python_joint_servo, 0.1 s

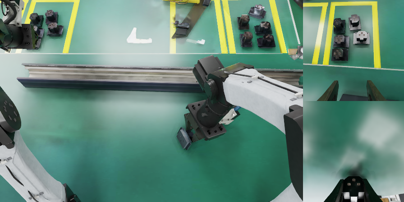R joints 23 99 57 -50 -22 86, 227 -63 23, -19 33 -93, -89 -46 2, 31. L joints 26 118 95 -30 12 21, 495 435 116, 62 8 -78, 4 -100 -6, 45. Camera -5 1 699, 44 7 -89, 4 -100 -6
right.servo_j([0.408, 1.735, 0.995, -0.875, -0.384, 1.502])
right.gripper.move(0.031)
left.servo_j([0.452, 2.055, 1.655, -0.526, 0.201, 0.366])
left.gripper.move(0.045)

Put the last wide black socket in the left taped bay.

right.servo_j([0.408, 1.662, 1.093, -1.002, -0.390, 1.502])
right.gripper.move(0.000)
left.gripper.move(0.046)
